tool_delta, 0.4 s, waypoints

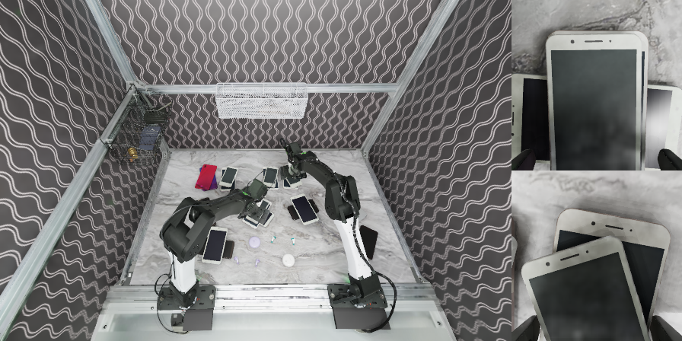R 182 875 656, -4 93 36, 100 0 9, 80. L -1 859 442, 18 94 30, 86 0 -51, 89. Camera 900, 0 78 62, 100 0 0

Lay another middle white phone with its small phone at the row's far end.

R500503483499499499510 L499501515500500500501
